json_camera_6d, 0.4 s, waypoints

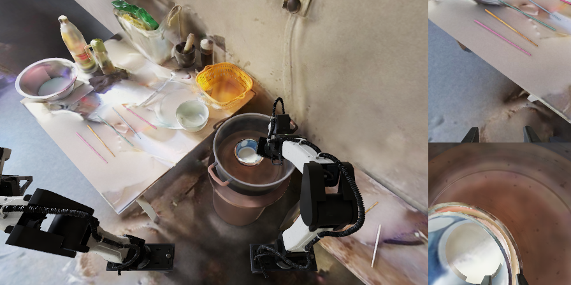R 192 33 947, -14 12 98, 96 27 10, 19. L -523 100 660, 4 -23 97, 100 9 -2, 34. Camera 877, 2 -52 -86
{"right": {"position": [0.192, 0.033, 0.947], "rotation": [0.248, -0.957, 0.151, 0.959, 0.265, 0.104], "gripper": 0.019}, "left": {"position": [-0.523, 0.100, 0.660], "rotation": [0.080, -0.970, -0.229, 0.996, 0.086, -0.017], "gripper": 0.034}}

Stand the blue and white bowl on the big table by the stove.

{"right": {"position": [0.187, 0.043, 0.966], "rotation": [0.248, -0.957, 0.149, 0.959, 0.265, 0.102], "gripper": 0.018}, "left": {"position": [-0.523, 0.100, 0.660], "rotation": [0.079, -0.970, -0.229, 0.996, 0.085, -0.018], "gripper": 0.034}}
